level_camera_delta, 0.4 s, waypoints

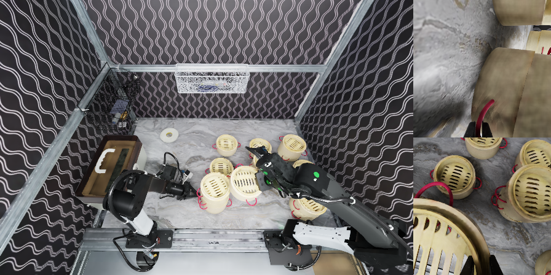R 214 627 300, -15 84 53, 96 -2 30, 15. L -47 868 309, 88 48 -6, 48 -88 -1, 7. Camera 895, 0 79 62, 100 0 0

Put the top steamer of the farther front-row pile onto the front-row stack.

R382470527504458506485 L500500500500500500498
